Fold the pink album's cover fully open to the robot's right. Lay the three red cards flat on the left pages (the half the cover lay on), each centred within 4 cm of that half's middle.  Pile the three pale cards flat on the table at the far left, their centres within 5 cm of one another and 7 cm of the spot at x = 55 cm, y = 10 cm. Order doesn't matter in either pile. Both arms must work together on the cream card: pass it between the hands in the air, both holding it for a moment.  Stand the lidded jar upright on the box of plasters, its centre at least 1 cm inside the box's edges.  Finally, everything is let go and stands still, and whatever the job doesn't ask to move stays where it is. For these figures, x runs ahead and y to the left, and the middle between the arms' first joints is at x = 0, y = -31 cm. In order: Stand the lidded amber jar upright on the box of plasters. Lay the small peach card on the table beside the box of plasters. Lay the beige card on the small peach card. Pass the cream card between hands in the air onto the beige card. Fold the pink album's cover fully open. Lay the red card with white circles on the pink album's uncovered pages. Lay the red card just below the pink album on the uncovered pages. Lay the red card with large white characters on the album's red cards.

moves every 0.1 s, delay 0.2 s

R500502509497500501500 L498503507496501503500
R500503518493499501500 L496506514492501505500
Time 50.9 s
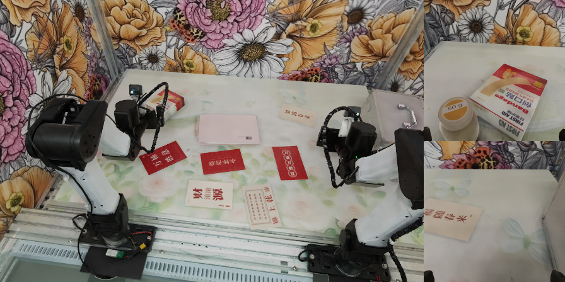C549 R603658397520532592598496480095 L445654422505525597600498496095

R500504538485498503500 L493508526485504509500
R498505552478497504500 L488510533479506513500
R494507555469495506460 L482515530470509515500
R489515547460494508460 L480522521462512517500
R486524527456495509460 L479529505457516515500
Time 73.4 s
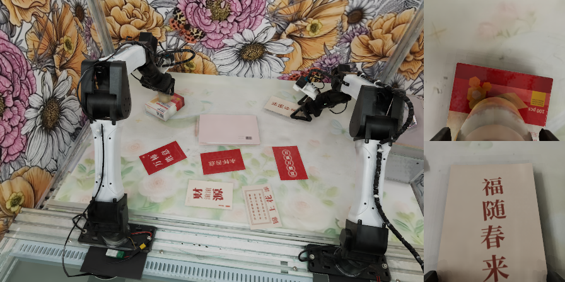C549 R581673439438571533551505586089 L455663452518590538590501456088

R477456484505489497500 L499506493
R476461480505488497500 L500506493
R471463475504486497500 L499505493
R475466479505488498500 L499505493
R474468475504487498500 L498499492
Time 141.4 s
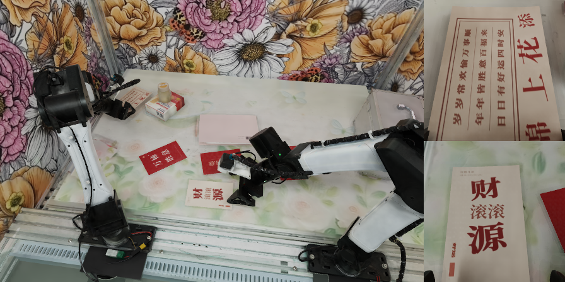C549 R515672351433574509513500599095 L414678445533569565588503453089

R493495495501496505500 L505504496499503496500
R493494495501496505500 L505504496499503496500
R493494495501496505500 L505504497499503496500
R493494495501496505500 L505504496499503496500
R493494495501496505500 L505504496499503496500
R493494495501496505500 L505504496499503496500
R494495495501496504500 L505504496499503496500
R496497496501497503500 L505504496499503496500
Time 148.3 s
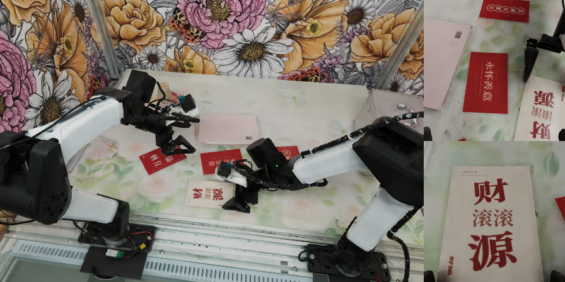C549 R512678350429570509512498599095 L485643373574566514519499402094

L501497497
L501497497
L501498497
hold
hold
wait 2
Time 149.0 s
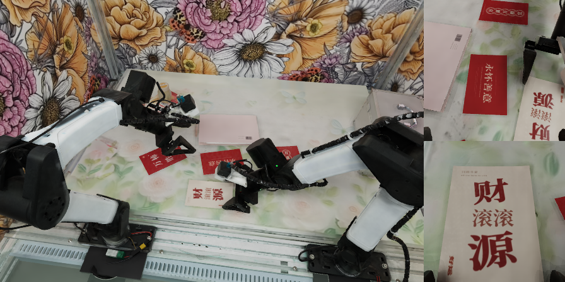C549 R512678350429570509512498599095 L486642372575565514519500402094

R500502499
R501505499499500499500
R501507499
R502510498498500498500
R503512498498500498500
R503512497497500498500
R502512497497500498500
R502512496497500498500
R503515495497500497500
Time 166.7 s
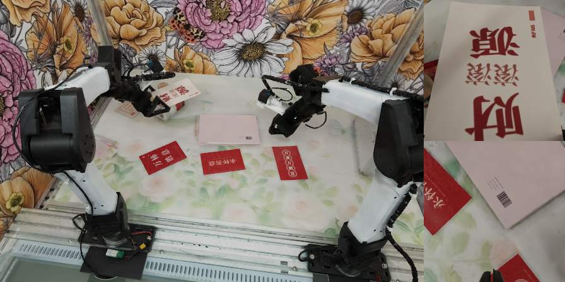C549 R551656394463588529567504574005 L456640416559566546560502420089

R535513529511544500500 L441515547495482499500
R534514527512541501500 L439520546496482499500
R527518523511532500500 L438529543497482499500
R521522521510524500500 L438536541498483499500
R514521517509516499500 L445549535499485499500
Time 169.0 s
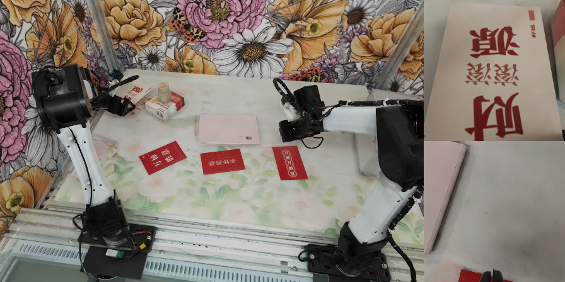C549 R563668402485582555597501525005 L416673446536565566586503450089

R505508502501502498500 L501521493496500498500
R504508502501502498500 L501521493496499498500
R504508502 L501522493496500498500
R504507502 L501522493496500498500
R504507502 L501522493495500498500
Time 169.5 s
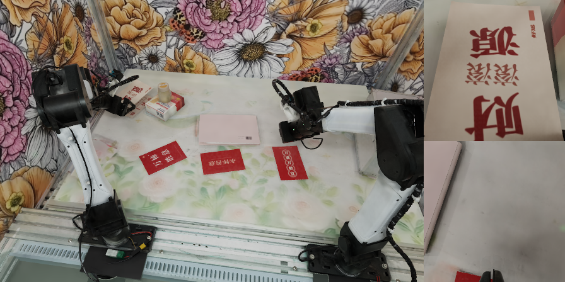C549 R563669402486583555597500524005 L415673446536565567586504450089

R504507502 L501522493495500498500
R504507502 L501522493495500498500
R504507502500502498500 L501521493495500498500
R504506501 L501521493496500498500
R503505501 L501521493496500498500
R502503501 L501521493496500498500
R502503501 L501521493496500498500
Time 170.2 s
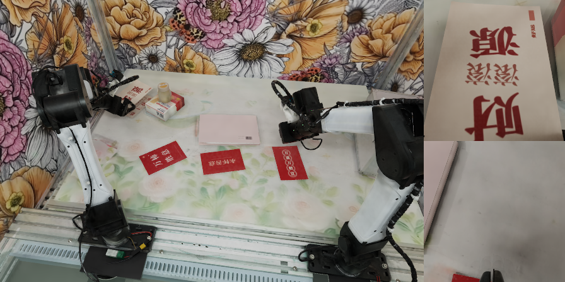C549 R564670402487583555597499523005 L416673446536565566586503450089

R502503500 L501521493495500498500
R502503500 L501519493496500498500
R502503500 L501512494497500498500
R502503500 L500507496
R502503500 L500505497
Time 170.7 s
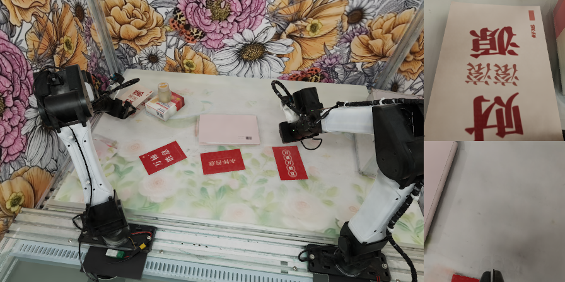C549 R564670402487582555597499523005 L416677445537567565586501450089

R501503500 L500505497
R501502500 L501504497
L501505497
L500505497
L500505497
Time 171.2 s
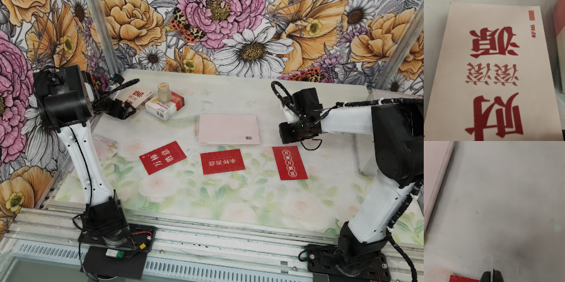C549 R564670402488583555597499523005 L416677445537567565586501450089

R500503501 L500505497
R500506501501500500500 L501504497
R500507501 L501504497
R500508501502500500500 L501504497
R499506503 L501504497
R499505504 L501504498
R499505504503500501500 L501504498
R499505504503500501500 L501503499
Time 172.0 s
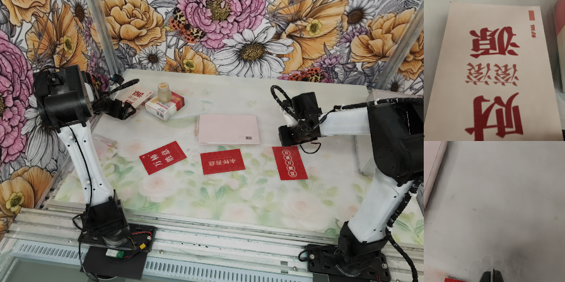C549 R564674402489582556597498522005 L416677444537567564587500450089

R499505503 L501502499
R499505503 L501502499
R499505502500500500500 L501502499
R499505501 L501502499
R499506500 L502502499
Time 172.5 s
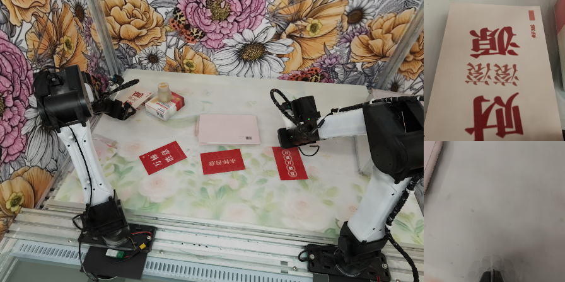C549 R564677403488581557597498522005 L415678444537567564587500450089

R500506500499500500500 L502501499
R500505500 L502501499
R500506499498500500500
R500507499
R500507499498500500500
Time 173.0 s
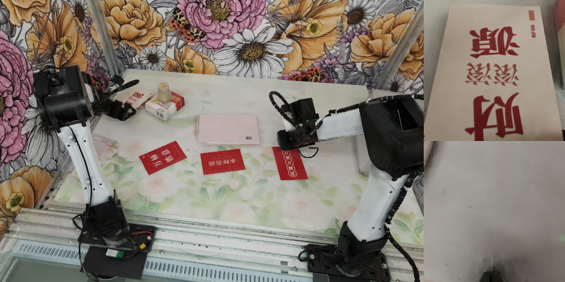C549 R564679402489582556598498522005 L416678444537567564587500450089

R500509497497500499500
R501512495495500499500
R500500500500500500500
hold
hold
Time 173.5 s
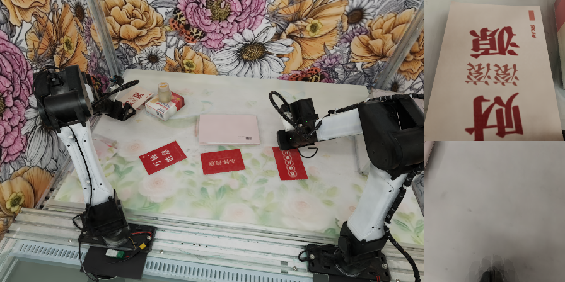C549 R564679403489582557598498522005 L416678444537567564587500450089

hold
R500503498
R500506497
R501506493
R501505489
R501504484
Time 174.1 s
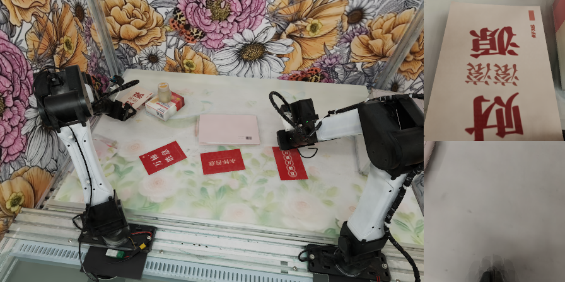C549 R564679403488581558598499522005 L416678444538567564586499450089

R502504478497500499500
R503503475496500499500
R503503476496500499500
R501502480496500499500
R500502482496500499500
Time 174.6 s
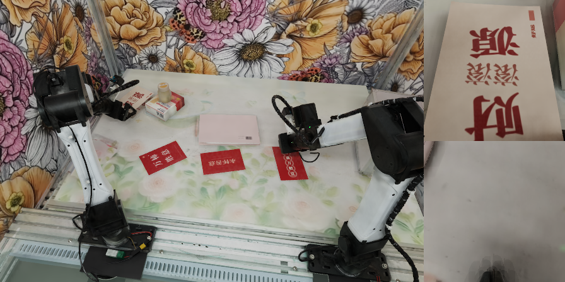C549 R565679399488579560598499521005 L416678444538567564586499450089

R500502482496499499500
R499501482496499499500
R499501483496499499500
R499501484496499499500
R499501486496499499500
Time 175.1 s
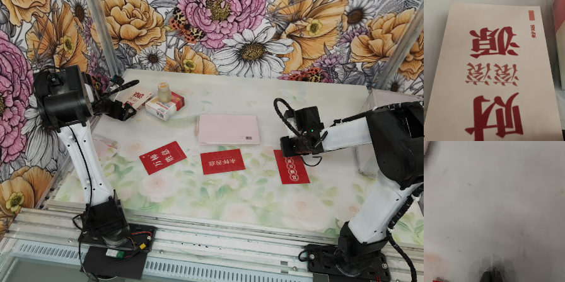C549 R566679396489580559598499520005 L416678444538567564586499450089

R498501488497499499500
R498501490497499499500
R498501490497499499500
R498501491497499499500
R498501491497499499500
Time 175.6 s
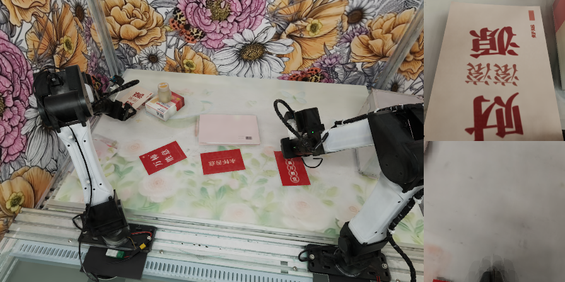C549 R566679395489580559598498520005 L416678444538567564586499450089

R498501491497499500500
R498501491497499500500
R498501491497499500500
R498501491497499500500
R498501491497498500500
R498501492497498499500
R498501494
R498501495
R498501496
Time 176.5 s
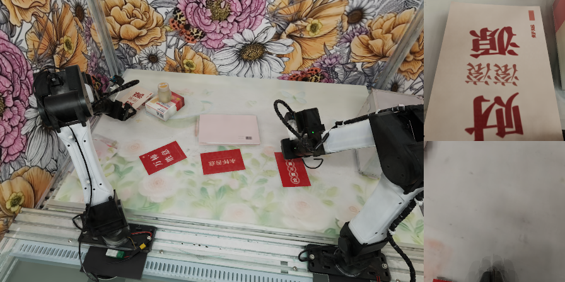C549 R566679394489581558598498520005 L416678444538567564586499450089

R498501496
R498501496
R498501496
R498501496
R498501496
R498501497
R499501498
R499501498
hold
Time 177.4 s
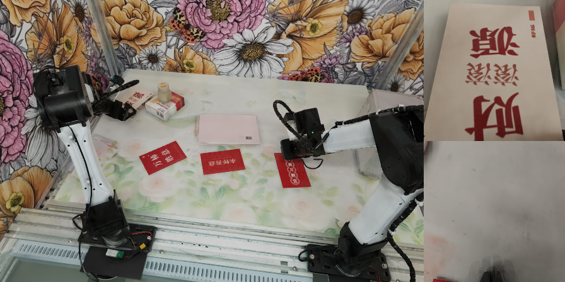C549 R565679393489581557598498521005 L416678444538567564586499450089

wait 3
R500492503 L500504500
R500483507 L500507500
R499472508 L500507500500500500514
R499462510 L500505500500500500506
R499456512504500501540 L499493502500500501505
R498456513505500502540 L498483504
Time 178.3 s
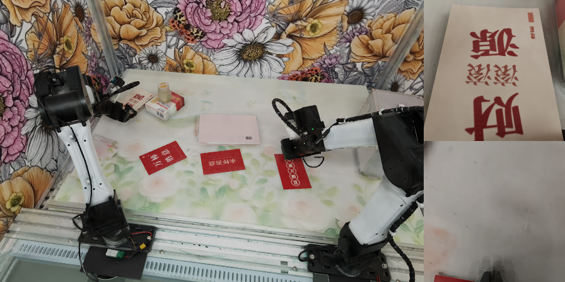C549 R566676392490584553598498521005 L416680444538567563586499450094

R487457521505497494540 L498467506
R476458528506493486540 L496450508
R457461537508488477540 L498432504501499502500
R449472540509486469523 L501418497500499502500
R445484535509486464508 L510427475492497506500
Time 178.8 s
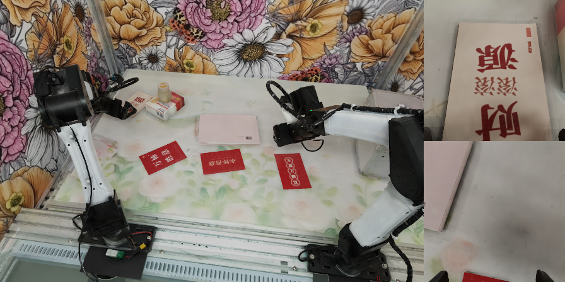C549 R556659398492582557595488530087 L415674446538568562586497450094

R444487530511487462500 L517444456485496509500
R444486523514488464500 L521480440478495512500
R443483520516489465500 L520508433474494513500
R441484512518490467500 L512527434474494513500
R439485508519491468500 L505529440476494513500
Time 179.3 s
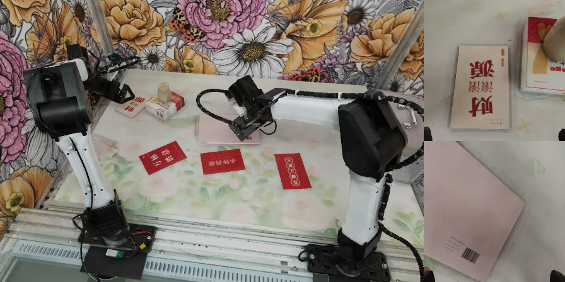C549 R527656405509575566570448549095 L422656434531578554587499451094

R440487499519492469500 L499517452482495513500
R440488494520492470500 L497507461487496512500
R443490488521493472500 L497498470492497511500
R445493483522494474500 L497496475494497509500
R452499483521496476500 L496493483497498507500
